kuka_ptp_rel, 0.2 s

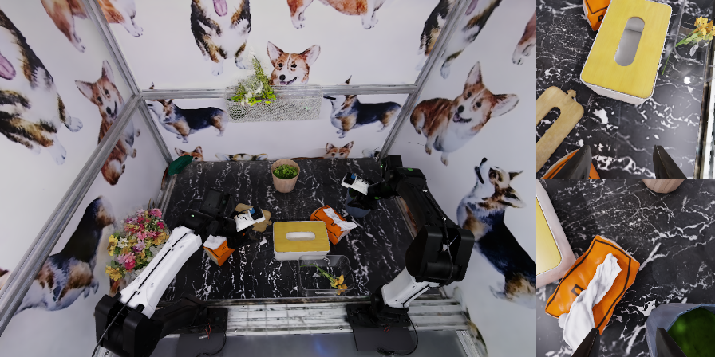R joints -9 95 83 -63 -31 -69, 360 -271 181, 29 47 -83, 90 -43 7, 42. L joints -23 69 60 -52 32 44, 221 114 201, 17 -65 -74, -97 -26 1, 50. Camera -122 60 896, 64 -1 -77, -3 -100 -1

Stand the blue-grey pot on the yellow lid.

R: PTP_REL {A1 -1.35, A2 0.67, A3 0.02, A4 0.93, A5 0.40, A6 -0.09}
R: GRIP(42.0)
L: PTP_REL {A1 -0.08, A2 0.03, A3 0.09, A4 -0.01, A5 -0.04, A6 -0.09}
L: GRIP(50.2)
